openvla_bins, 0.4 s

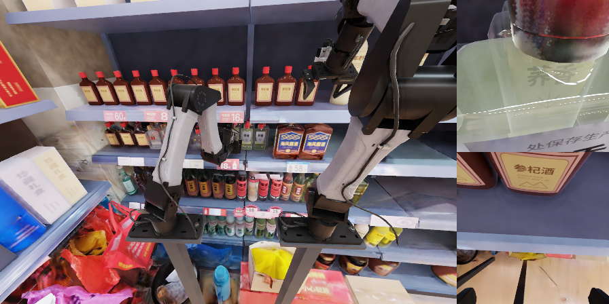R 295 -185 496, 7 49 87, 100 -1 -7, 92. L 19 -51 814, 25 -29 92, 97 11 -23, 75. Camera 420, -3 -85 -53

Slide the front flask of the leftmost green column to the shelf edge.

128 128 128 128 128 128 255 128 128 128 128 129 129 161
